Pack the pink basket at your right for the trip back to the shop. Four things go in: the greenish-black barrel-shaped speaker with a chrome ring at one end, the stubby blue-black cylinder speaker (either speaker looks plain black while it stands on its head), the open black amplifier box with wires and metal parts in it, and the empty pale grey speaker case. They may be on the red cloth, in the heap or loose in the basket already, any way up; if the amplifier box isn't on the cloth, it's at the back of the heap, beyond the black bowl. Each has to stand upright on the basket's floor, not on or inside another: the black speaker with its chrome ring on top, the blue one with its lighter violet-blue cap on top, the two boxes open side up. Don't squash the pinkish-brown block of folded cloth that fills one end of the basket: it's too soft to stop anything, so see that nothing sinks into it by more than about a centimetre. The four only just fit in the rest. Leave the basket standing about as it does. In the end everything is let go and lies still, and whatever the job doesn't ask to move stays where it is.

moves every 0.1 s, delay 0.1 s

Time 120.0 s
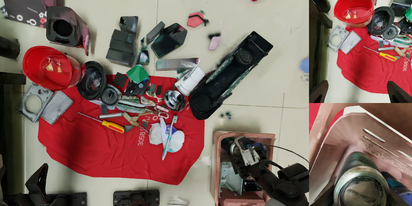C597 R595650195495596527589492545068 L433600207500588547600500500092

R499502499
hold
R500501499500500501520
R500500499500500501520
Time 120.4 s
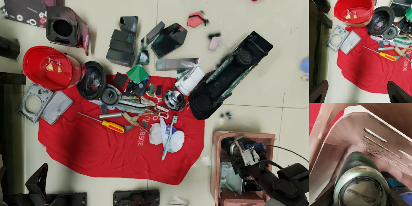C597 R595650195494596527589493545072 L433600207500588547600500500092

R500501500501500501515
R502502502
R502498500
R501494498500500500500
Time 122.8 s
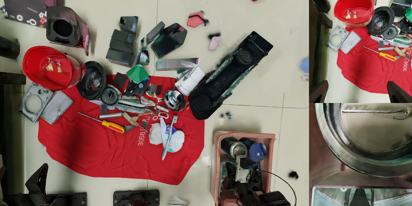C597 R592661178498589545600502501000 L433600207500588547600500500092

R501505516504501501500
R502505515504501501500
R503504513503501501500
R504503512503500501500
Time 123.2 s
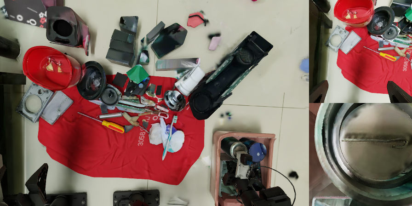C597 R592661182498589546600502500000 L433600207500588547600500500092

R503503508
R501504504502501500500
R500505502
R500505502
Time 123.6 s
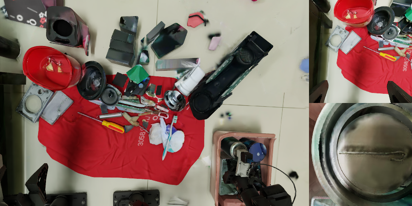C597 R593661183498589546600502500000 L433600207500588547600500500092

R499501496
R499497490503500500500
R501484487504500498500
R503471487504499496500
R505456486505499494500
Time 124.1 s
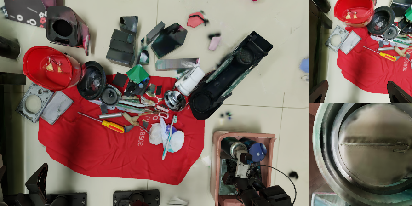C597 R591659179495589544600506499000 L433600207500588547600500500092

R507443488506499490500
R506434488507499488520
R503431487507498488520
R502431488507498487540
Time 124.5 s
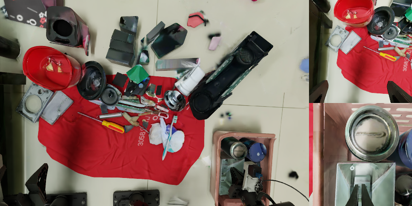C597 R591644175499589546600501499019 L433600207500588547600500500092

R502431489507498485536
R501435491507498485540
R500438492507498485534
R500447494507498487527
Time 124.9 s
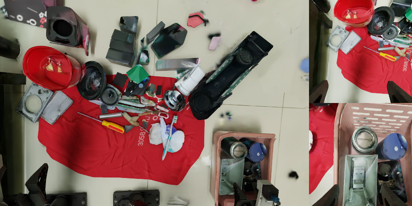C597 R591625171508587549600490500079 L433600207500588547600500500092

R500454495507498488513
R500473498505498493500
R500488499503499498500
R500494500
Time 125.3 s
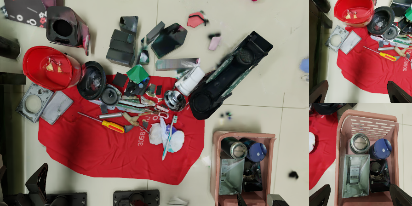C597 R591617170513585551599485500091 L433600207500588547600500500092

R502495500502499498500
R503497501502499498500
R503497500502499498500
R503497500502500498500
R503497500503500498500
R503497499
R502497499
R502497500
R502497501
R502497500
R502497500
R502497500
R502497500
R502497500
R502497500
R501497501
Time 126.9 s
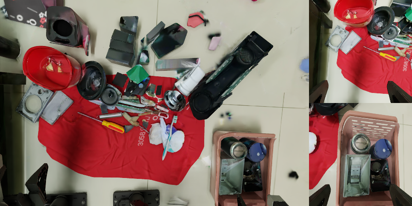C597 R590616170513585551599485500091 L433600207500588547600500500092

R501498501
hold
hold
hold
